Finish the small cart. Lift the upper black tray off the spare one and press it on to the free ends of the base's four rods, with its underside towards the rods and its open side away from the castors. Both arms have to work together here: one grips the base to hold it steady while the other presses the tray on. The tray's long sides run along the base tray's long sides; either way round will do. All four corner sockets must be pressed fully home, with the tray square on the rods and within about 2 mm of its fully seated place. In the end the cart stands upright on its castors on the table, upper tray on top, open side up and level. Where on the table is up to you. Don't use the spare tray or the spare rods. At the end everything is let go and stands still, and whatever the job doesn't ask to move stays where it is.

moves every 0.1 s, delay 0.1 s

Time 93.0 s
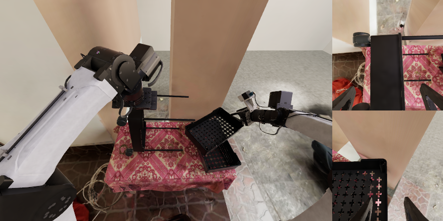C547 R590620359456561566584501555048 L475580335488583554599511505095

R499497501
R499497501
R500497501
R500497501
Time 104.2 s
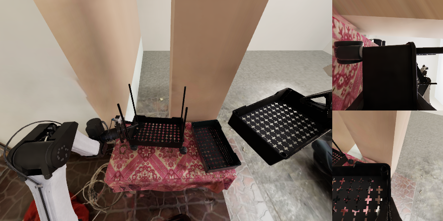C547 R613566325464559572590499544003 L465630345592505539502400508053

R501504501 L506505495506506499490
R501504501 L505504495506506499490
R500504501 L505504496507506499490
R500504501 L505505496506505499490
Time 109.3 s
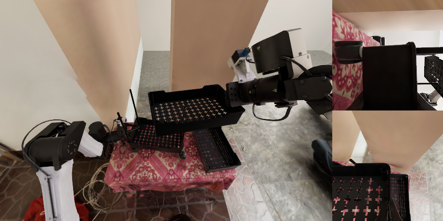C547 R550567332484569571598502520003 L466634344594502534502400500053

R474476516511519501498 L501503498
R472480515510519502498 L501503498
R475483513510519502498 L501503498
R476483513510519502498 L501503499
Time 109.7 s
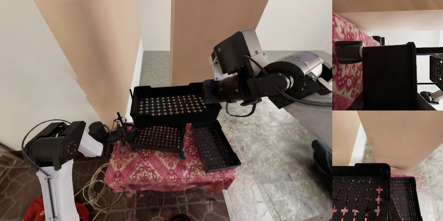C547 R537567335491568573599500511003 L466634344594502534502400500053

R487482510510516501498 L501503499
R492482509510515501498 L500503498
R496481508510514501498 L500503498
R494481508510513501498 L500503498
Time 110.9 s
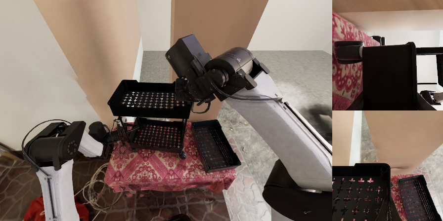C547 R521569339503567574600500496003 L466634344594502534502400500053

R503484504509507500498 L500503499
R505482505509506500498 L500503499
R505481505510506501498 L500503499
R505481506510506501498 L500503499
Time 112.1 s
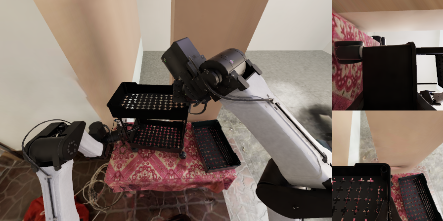C547 R521570339504568573600499496003 L466634344594502534502400500053

R505479506510506501498 L500503499
R505480506510506502498 L500503499
R505480505510506501498 L500503499
R505484505509505501498 L500503499
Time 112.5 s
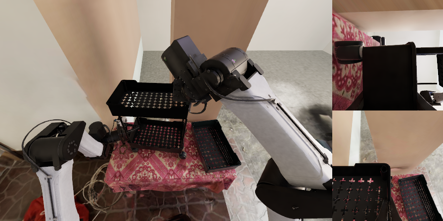C547 R521569339504567574600500495003 L466634344594502534502400500053

R505484505508505501498 L500503499
R505483505508505501498 L500503499
R506479504509505502498 L500503499
R506481504509505501498 L500503499
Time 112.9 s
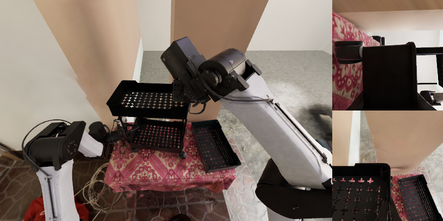C547 R520569339504567574600500495003 L466634344594502534502400500053

R505485504508505500498 L500503499
R505485504508505500498 L500503499
R505484504508505500498 L500503499
R505484504508505500498 L500503499
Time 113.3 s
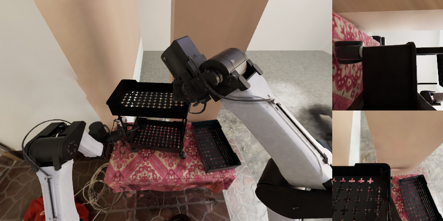C547 R520569339504567574600500494003 L466634344594502534502400500053

R506484502509506500498 L500503499
R507483500510506500498 L500503499
R508483499511507500498 L500503499
R510476497512507501498 L500503499
R511474498512506500498 L500503499
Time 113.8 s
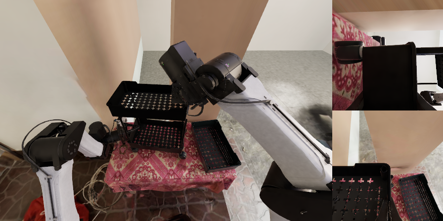C547 R520571339506566575600500493003 L466634344594502534502400500053

R510475500511506500498 L500503499
R510476501510506500498 L500503499
R510476501510505500498 L500503499
R510476501510505500498 L500503499
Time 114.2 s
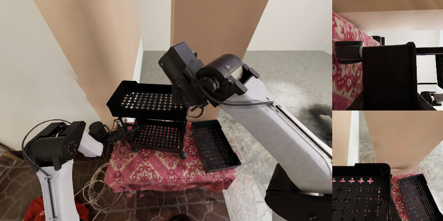C547 R520570338506565575600499492003 L466634344594502534502400500053

R510476501510505500498 L500503499
R510477501510505500498 L500503499
R510476501510505500498 L500503499
R510476501509505500498 L500503499
R510476501509505500498 L500503499
R510476500509505500498 L500503499
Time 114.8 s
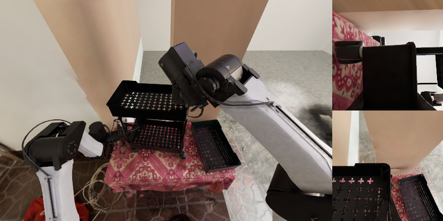C547 R520570338506565576600500492003 L466634344594502534502400500053

R510478501509505500498 L500503499
R510478501509505500498 L500503499
R510478501509505500498 L500503499
R510478501509505500498 L500503499
R510478501509505500498 L500503499
R510479501509505500498 L500503499
R510481501508505500498 L500503499
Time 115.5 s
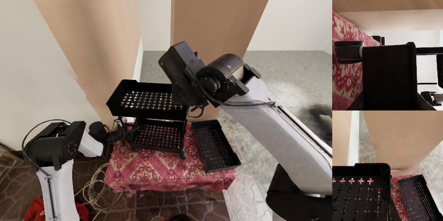C547 R520569338507564577600500492003 L466634344594502534502400500053

R508485503506504500498 L500503499
R504491503504503500498 L500503499
R501495503503502500498 L500503499
R501496503502502501498 L500503499
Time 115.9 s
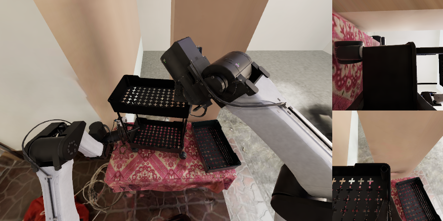C547 R523566338509560579599499489003 L466634344594502534502400500053

R500496503 L500503499
R500497502 L500503499
R500497502 L500503499
R500500503 L500503499
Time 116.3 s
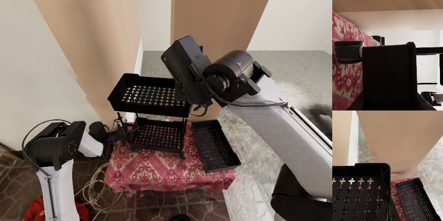C547 R523565338509560580599500489003 L466634344594502534502400500053

R500500503 L500503499
R500502502 L500503499
R500505502500501500498 L500503499
R500508502 L500503499
R500507501 L500503499
R500504501 L500503499
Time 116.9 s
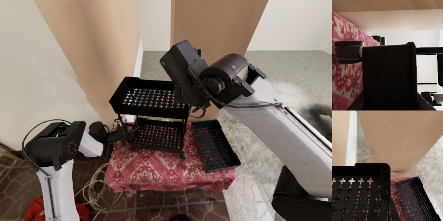C547 R523568338510561579599498489003 L466634344594502534502400500053

R500503501502501503498 L500503499
R500504502 L500503499
R500505502501501501498 L500503499
R500505502 L500503499
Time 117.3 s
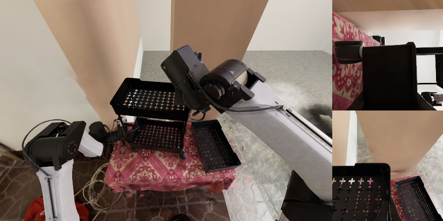C547 R523569337510560579599500488003 L466634344594502534502400500053

R501506502 L500503499
R501508502499500499498 L500503499
R501510502 L500503499
R501513502498500497498 L500503499
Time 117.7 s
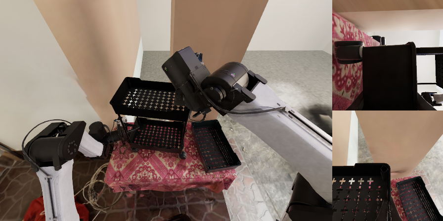C547 R523570337509560580599501488003 L466634344594502534502400500053

R501515502498500497498 L500503499
R501515502497500496498 L500503499
R500515502497500496498 L500503499
R500515502496500496498 L500503499
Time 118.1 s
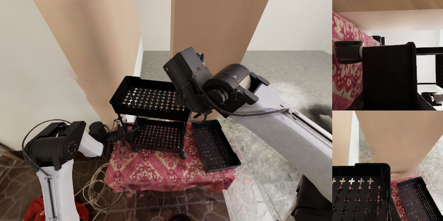C547 R523569337508559581599503488003 L466634344594502534502400500053

R500515502496500496498 L500503499
R500515502496500495498 L500503499
R500515502496500496498 L500503499
R500515502496500496498 L500503499
R500515502496500496498 L500503499
R500515502496499495498 L500503499
R500515502496500496498 L500503499
R500515502496499496498 L500503499
R499515501496499496498 L500503499
R499515501496499496498 L500503499
R499515501496499496498 L500503499
R499515501496499496498 L500503499
R500515501496499496498 L500503499
R500509502497500498498 L500503499
R501503502498500499498 L500503499
R501500503 L500503499
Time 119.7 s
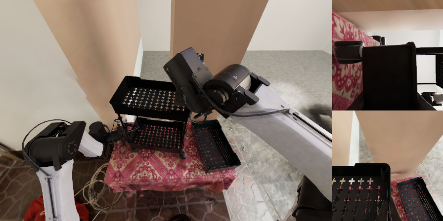C547 R523569337508558581599503488003 L466634344594502534502400500053

R501497503 L500503499
R501497504 L500503499
R501496505 L500503499
R501498504 L500503499
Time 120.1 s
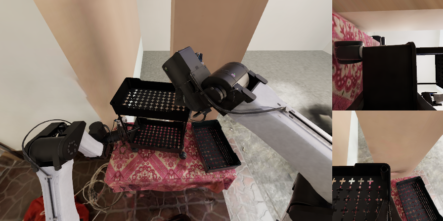C547 R523570337509560579599500488003 L466634344594502534502400500053

R500500504 L500503499
R500502504 L500503499
R500504503 L500503499
R499503502501500501498 L499503499
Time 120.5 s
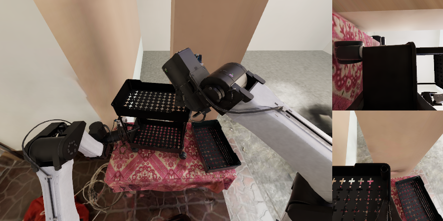C547 R523572338510561579599499488003 L467634344594502534502400500053

R499498502 L499503499
R501496500 L499503499
R501497499502500501498 L499503499
R501496499 L499503499
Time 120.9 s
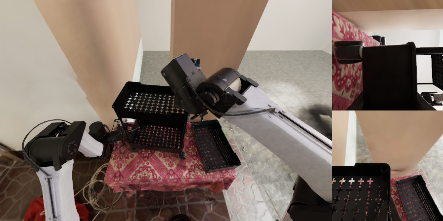C547 R523574338510561579599499488003 L467634344594502534502400500053

R501495499 L499503499
R501495500 L499503499
R502495500 L499503499
R502495500 L499503499
R501495499 L499503499
R501495499 L499503499
R501495499 L499503499
R502495500 L499503499
R502495500 L499503499
R502495500 L499503499
R501495499 L500503499
R501495499 L499503499
R501495499 L499503499
R502495500 L499503499
R502495500 L499503499
R501495499 L499503499
R501495499 L499503499
R501495499 L499503499
R502495500 L499503499
R502495500 L499503499
R502495500 L499503499
R501495499 L499503499
R501495499 L499503499
R501496499 L499503499
R502499498 L499503499
R502502497 L499503499
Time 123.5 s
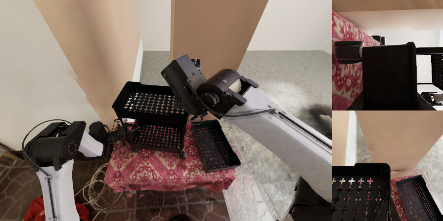C547 R523574338510561579599500488003 L467634344594502534502400500053

R502501498 L499503499
R503500498 L499503499
R501508499498500498498 L499503499
R500514499496499497498 L499503499
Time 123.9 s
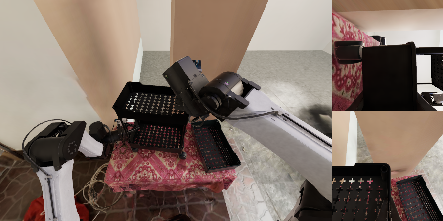C547 R523575338509560579599500488003 L467634344594502534502400500053

R499518498495499496498 L499503499
R499519498495499496498 L499503499
R499522498494499495498 L499503499
R499525498493499495498 L499503499
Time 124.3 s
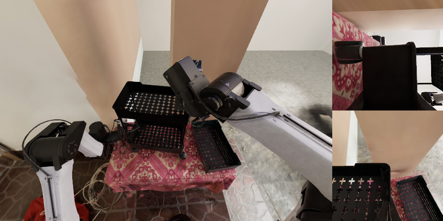C547 R523575338509560580599501488003 L467634344594502534502400500053

R499528498491499494498 L499503499
R498531498491499493498 L499503499
R498534497490498493498 L499503499
R498537497489498492498 L499503499
R498537497489498492498 L499503499
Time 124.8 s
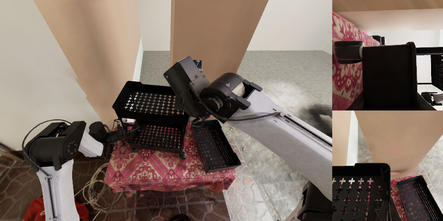C547 R523575338509559580599501488003 L467634344594502534502400500053

R498536497489498492498 L499503499
R498536497489498492498 L499503499
R498537497489498492498 L499503499
R497536497489498492498 L499503499
R497536497489498492498 L499503499
R498536497489498492498 L499503499
R498536497489498492498 L499503499
R498537497489498492498 L499503499
R498536497489498492498 L499503499
R497529498490499492498 L499503499
R496522499492499492498 L499503499
R497517499494499494498 L499503499
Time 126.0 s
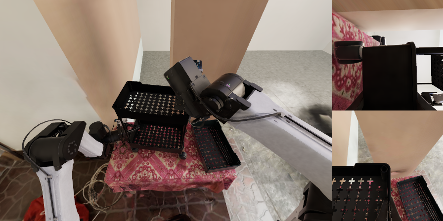C547 R523575338509559580599501488003 L467634344594502534502400500053

R499511500496500496498 L499503499
R500506500498500498498 L499503499
R500501500499501500498 L499503499
R500500500499501499526 L499502499
R500499500499501499526 L499501499
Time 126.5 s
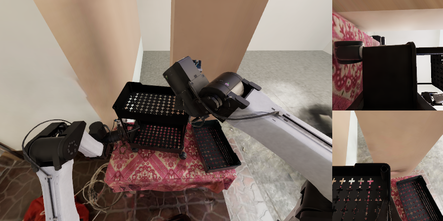C547 R523575338509560580599500488006 L467634344594502534502400500053

R500494500499500499537 L499500499
R500492501499500499520 L499499499
R499484500501500498516 L499498499
R498480500502500497506 L499497499
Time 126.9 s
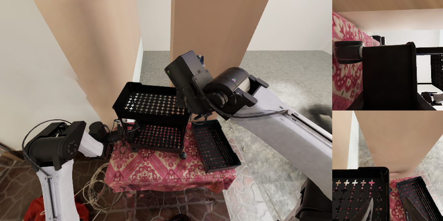C547 R524570337508558581599503488047 L467634344594502534502400500053

R498476498503501495500 L499496499498499499520
R498474495504500493500 L499496499498499499520
R501477492505500491500 L499496499498499499518
R504480491505500490500 L496491503504498500500
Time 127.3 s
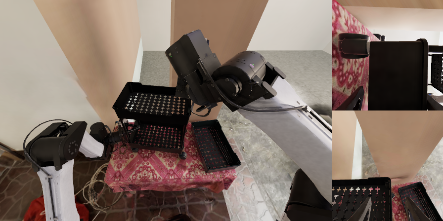C547 R523558337507552585599506488051 L468636343595503532501400506071

R514485492505501490500 L483490503505494501500
R523482492506501493500 L471490501505491501500
R535484492504501495500 L461490499505489501500
R541481493504500498500 L454489499504486501500
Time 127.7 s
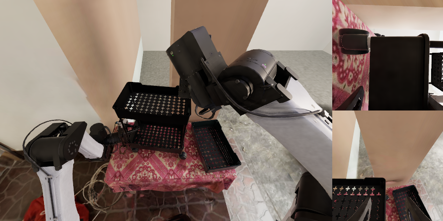C547 R526555334511549587599498489051 L466636341594502533501400505071

R533484497504501500500 L461489503504487501500
R527492499 L465487504504487501500
R518498500 L469485505504488501500
R517503501499497499500 L468483505504487501500
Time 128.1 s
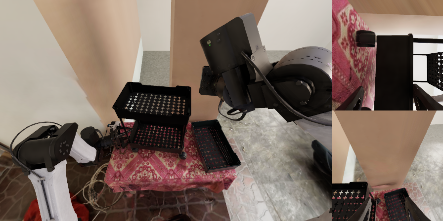C547 R540550331513545589599497487051 L458636339592502540500400506071

R515501502 L470483506505487501500
R506498501500497501500 L472482507506487502500
R499498502500497501500 L474480508506488502500
R496501503499497501500 L474480508507488502500
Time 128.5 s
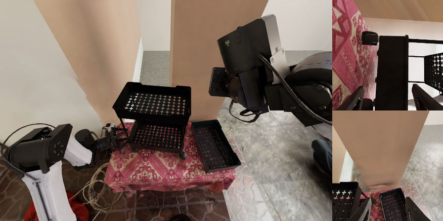C547 R545550331513544589599497487051 L453636338590503544499400508071

R496502503 L474479509507488503500
R496502503 L475478509508488503500
R497502503 L475477509509488503500
R497502503 L476476510510489504500
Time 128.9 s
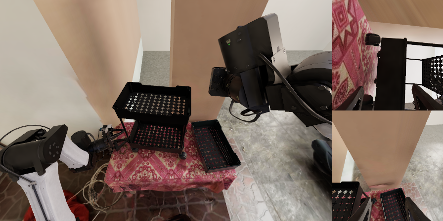C547 R544550331512545589599497488051 L450636337587504549498401512071

R497501503 L479475510511490504500
R497501503 L482475510512492504500
R497502503 L484474510513492505500
R498502503 L485474510513493505500
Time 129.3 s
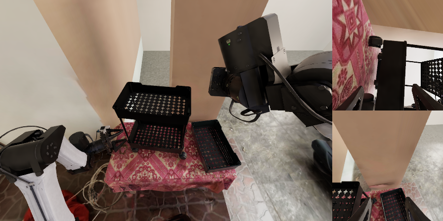C547 R544550331512545589599497488051 L448636337586504551497401514071

R497502503 L485474510513493505500
R497501503 L485474511513493505500
R497501503 L485474511513493505500
R498501503 L485474511513493505500
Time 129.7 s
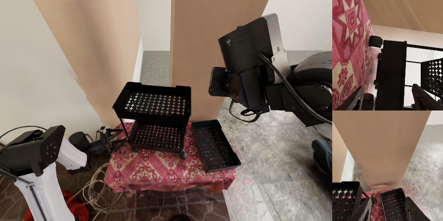C547 R544550331512545589599497488051 L448636337586505551497401515071

R497501503 L485474511514493505500
R497501503 L485474510514493505500
R498501502 L485474510514493505500
R497502503 L485474510514493505500
R497501503 L485474510514493505500
R497502503 L485474511514493505500
R497501503 L488476509513494505500
R497501503 L493481507511496504500
R497501503 L496487505508498503500
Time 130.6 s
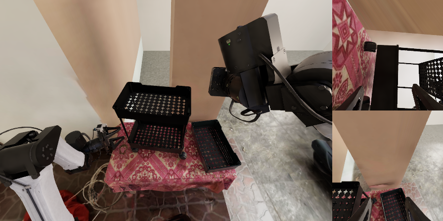C547 R544550331512545589599497488051 L445633338583504555498400509071

R497501503 L496489504507498503500
R497501503 L496490504507498503500
R498501503 L496489504507498503500
R498501502 L496489504507498503500
R498501502 L496490503507498503500
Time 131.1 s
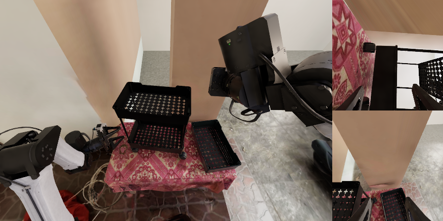C547 R544550331512545588599498488051 L445632339583503555498400509071

R498501502 L496490503507498503500
R498501502 L497490503507498503500
R498500502 L497490503507498503500
R498500502 L496489503507498503500
R498500502 L496489503507499503500
R498500502 L497489503507499503500
R498500502 L497489503507499503500
R498501502 L497489503506499502500
R498502502 L497489503506499502500
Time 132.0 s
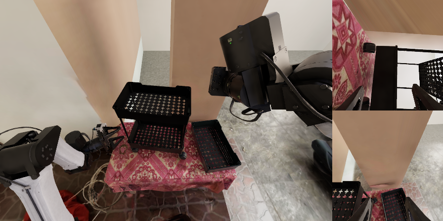C547 R544550331511545589599498489051 L445632339583503556499400508071

R499502502 L497489503506499502500
R499502502 L496489503506499502500
R499502502 L497489503506499502500
R499502501 L497490503506499502500
R499502501 L497490503506499502500
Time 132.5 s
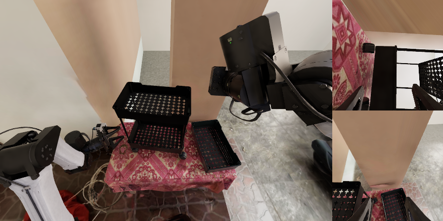C547 R544550331511545589599498489051 L445632339583503556499400508071

done
